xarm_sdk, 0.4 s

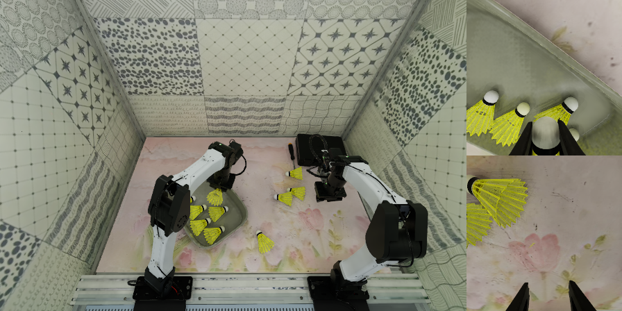R 292 -306 112, 2 -2 -100, 0 -100 2, 40. L 344 118 108, 3 12 -99, -30 -94 -12, 25. Camera -106 62 878, 63 0 -77, 0 -100 0
right.set_servo_cartesian([292.5, -305.9, 111.6, 179.1, -0.9, 0.1])
right.set_gripper_position(372)
left.set_servo_cartesian([343.7, 117.9, 107.9, -172.8, 0.3, -17.8])
left.set_gripper_position(229)

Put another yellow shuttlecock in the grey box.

right.set_gripper_position(375)
left.set_servo_cartesian([369.4, 157.6, 120.4, -175.2, -3.7, -30.3])
left.set_gripper_position(185)
